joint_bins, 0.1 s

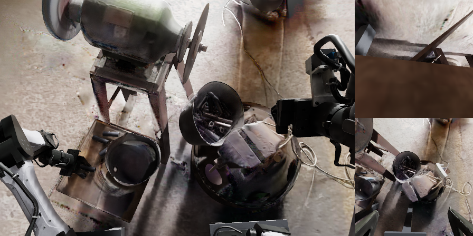R joints -13 76 99 -84 -7 -11, 274 -276 600, 51 1 -86, 1 -100 -1, 92. L joints 29 167 85 -33 23 -41, 275 314 19, -14 -52 -84, 97 -25 0, 20. Camera 96 -9 1099, 33 -4 -94, -6 -100 2

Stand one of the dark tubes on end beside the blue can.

128 128 128 128 128 128 255 129 117 109 143 132 152 0
